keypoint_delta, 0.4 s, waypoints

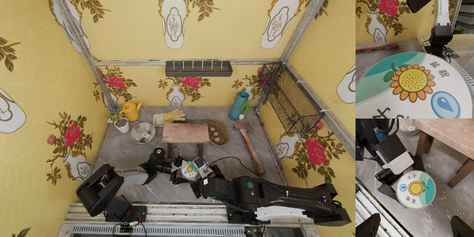R 78 652 212, -45 68 57, 80 2 61, 88. L 42 751 258, 97 18 -18, -18 1 -98, 73. Camera 890, -2 77 63, 100 2 0

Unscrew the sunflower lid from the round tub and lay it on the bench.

R472530530501501498498496502 L500501500503500512498500491
